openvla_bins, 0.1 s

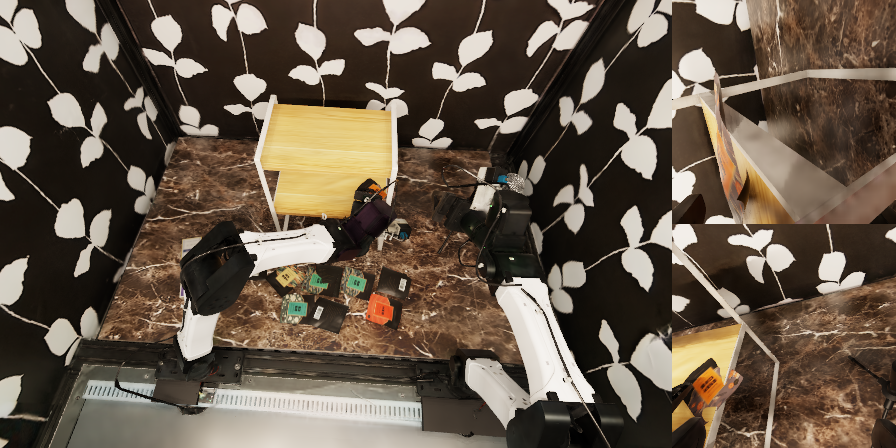R 267 -54 777, -18 -54 82, 93 19 33, 94. L 79 -38 892, 19 -44 88, -15 87 46, 86. Camera 890, 1 -52 -85

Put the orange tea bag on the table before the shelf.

128 128 128 128 128 128 255 128 128 128 128 128 128 235
